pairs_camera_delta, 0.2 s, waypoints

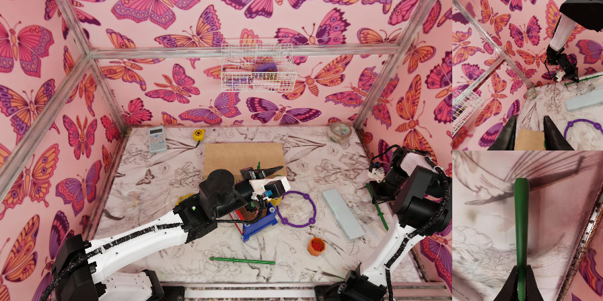R 570 194 935, -1 69 73, 100 2 -1, 9. L 140 62 628, 88 -37 29, 38 93 3, 30. Camera 880, -1 -64 -77

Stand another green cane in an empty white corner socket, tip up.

R: position x=-59 y=-17 z=-30 rotation rx=+0.3 ry=-2.5 rz=-3.2 grip=-9 | L: position x=+48 y=+5 z=-14 rotation rx=+18.6 ry=-9.8 rz=+5.1 grip=-1
